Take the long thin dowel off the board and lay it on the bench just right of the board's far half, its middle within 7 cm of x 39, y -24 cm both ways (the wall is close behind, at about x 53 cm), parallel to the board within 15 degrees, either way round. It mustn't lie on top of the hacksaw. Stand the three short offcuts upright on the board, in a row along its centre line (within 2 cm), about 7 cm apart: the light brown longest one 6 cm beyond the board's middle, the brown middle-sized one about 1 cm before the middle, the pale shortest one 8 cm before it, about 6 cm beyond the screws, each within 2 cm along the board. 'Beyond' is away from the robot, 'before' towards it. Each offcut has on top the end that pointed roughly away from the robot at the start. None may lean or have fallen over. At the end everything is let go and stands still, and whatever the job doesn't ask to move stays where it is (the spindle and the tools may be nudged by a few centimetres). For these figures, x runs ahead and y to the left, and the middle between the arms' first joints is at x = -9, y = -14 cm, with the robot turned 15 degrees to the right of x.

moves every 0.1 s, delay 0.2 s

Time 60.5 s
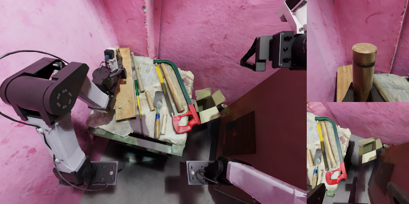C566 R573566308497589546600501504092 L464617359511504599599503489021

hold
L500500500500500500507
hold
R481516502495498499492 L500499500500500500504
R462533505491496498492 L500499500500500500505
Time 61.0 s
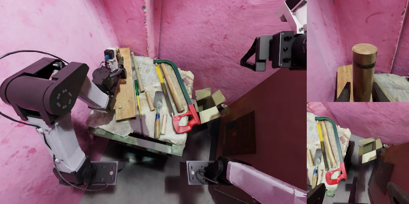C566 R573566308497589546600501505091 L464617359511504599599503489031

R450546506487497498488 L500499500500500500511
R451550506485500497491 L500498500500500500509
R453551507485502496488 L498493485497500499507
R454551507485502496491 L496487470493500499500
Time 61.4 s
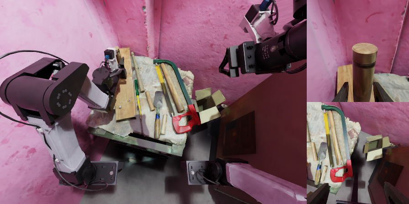C566 R557578309494593535599501515078 L464617359511504599599503489042

R453550507486502496488 L492475454491500498500
R452550507486502496491 L489464449492499498500
R451550506486501496488 L482461445491499498500
R450550506486500496492 L476463443489498499500
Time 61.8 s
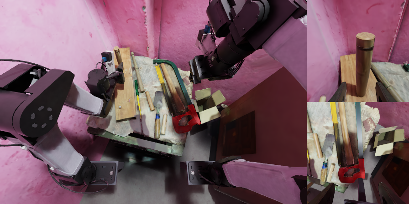C566 R539594312497598519598500520062 L462615347510519598599502489044

R448548508487500496488 L472461443489498499500
R446543511488499497491 L473460444490499499500
R443540513489499499488 L475462444490501499500
R442540512489499500492 L477459448491502499500
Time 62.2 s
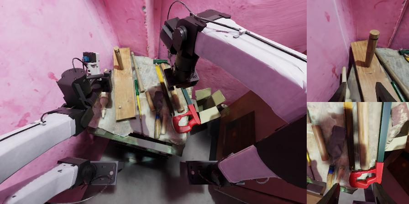C566 R521615314505600498597496525045 L450605324503544590600501496044

R441542509487498500488 L489460472499504499500
R441543506486498500491 L501469492505506500500
R459528504491499501495 L507488500503506500500
R477512502496501503500 L505497499501505500500
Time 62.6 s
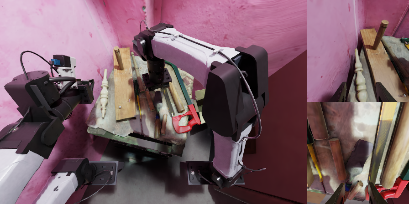C566 R503630317509598485595496530032 L445596314503549587600500497044

R490497501499502503500 L504496500502504500500
R492493503501502503500 L503496500502503500500
R494495502 L503496500
R495496502 L501496500
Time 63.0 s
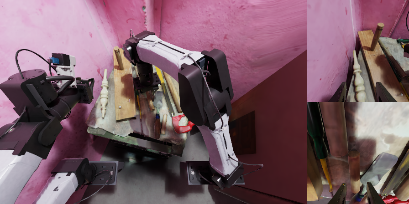C566 R500632317508598483595497531032 L446596314505550587600499494044

R496497501 L500497500
R498499500 L500498501
hold
hold
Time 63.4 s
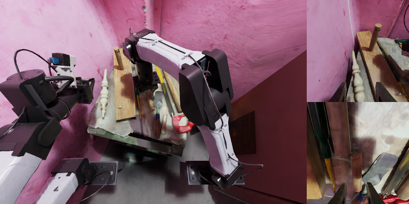C566 R499631317506598483596499529032 L446595314506549587600499493044

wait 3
R500511501
R500521501
R501527500
R505531495497499497500
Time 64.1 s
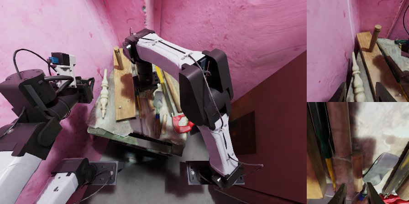C566 R498632319504599485596500529032 L446595314506548588600499493044

R506528493496499497500
R506523493497499497500
R505517494497499498500
R505513494497499498500
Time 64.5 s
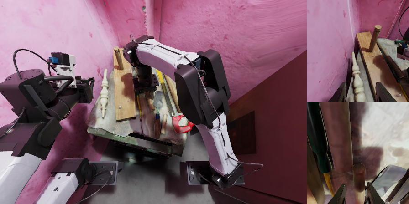C566 R498638319505599484596500529032 L446595314506548588600499493044

R505512494497499498500
R505511494497499498500
R505511494498499498500
R505511494498499498500
R504509495
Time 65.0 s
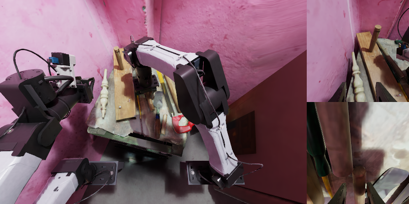C566 R498639318505598484596500529032 L446595314506548588600499493044

R503505498
R501503499
hold
hold
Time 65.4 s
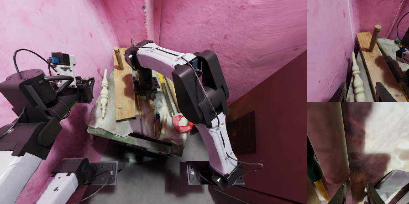C566 R499641317506598482596499529032 L446595314506548588600499493044

hold
hold
R500499501500500500468
R500499501500500500468
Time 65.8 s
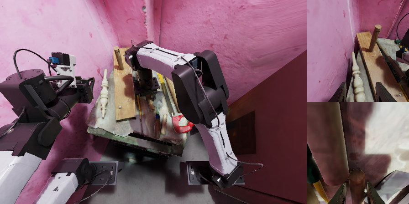C566 R499641317507598482596499529032 L446595314506548588600499493044

R500499500500500500482
R500499500500500500482
R500499500500500500482
R500497500
R500495500
R499478500
R498461500502499501490
R488449511513498507490
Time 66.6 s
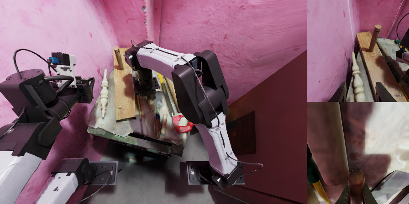C566 R500640316509597479596498529019 L446595314506548588600499493044

R479444520525498513490
R474441522532497517490
R477443518534497516490
R481453515533497513490
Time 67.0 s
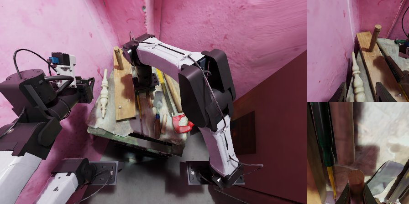C566 R495630321498600497595503532019 L446595314506548588600499493044

R485461514531498511490
R486465514531499511490
R486464516532499512490
R486465515532499511490
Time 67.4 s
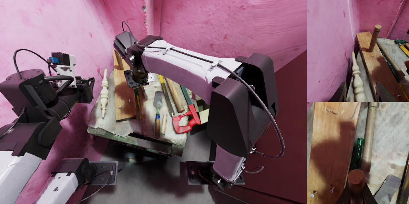C566 R485620327479592532592508538019 L446595314506548588600499493044

R486467515532499511490
R486473515532499511490
R486478515531499510490
R486485515531499509490
